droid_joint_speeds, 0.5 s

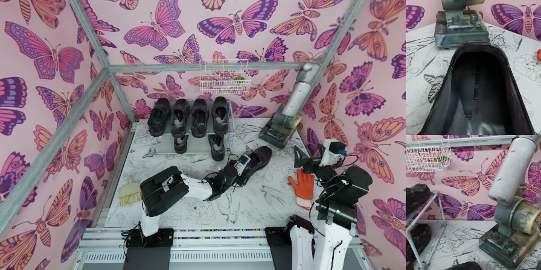R joints -30 25 41 -18 -35 0, 233 -326 351, 99 10 -4, 9 -99 -3, 92. L joints -62 109 52 41 -13 -4, 276 -137 138, 64 -72 -27, -75 -67 1, 68. Camera -127 65 868, 64 0 -77, -1 -100 -1

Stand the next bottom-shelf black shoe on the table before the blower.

[0.00, 0.00, 0.00, 0.00, 0.00, 0.00, 0.00, 0.03, 0.60, 0.15, 0.54, 0.02, 0.02, 0.71]
